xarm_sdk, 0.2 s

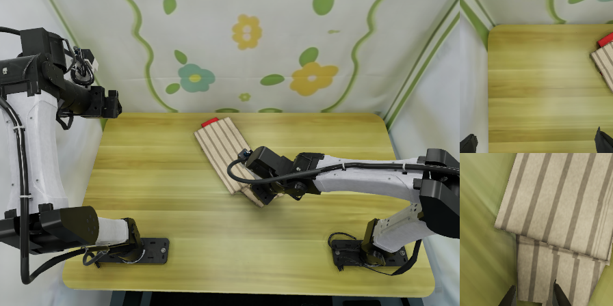R 170 -25 75, 30 33 -90, 74 -67 1, 27. L 268 369 307, 47 -2 -88, -2 -100 1, 92. Camera -165 33 837, 51 3 -86, 2 -100 -2
right.set_servo_cartesian([169.6, -25.3, 74.5, 179.5, -26.4, 48.1])
right.set_gripper_position(250)
left.set_servo_cartesian([268.4, 369.0, 307.4, 179.3, -27.9, -0.7])
left.set_gripper_position(850)

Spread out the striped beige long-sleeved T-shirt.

right.set_servo_cartesian([168.6, -12.5, 73.1, 179.5, -27.3, 49.0])
right.set_gripper_position(239)
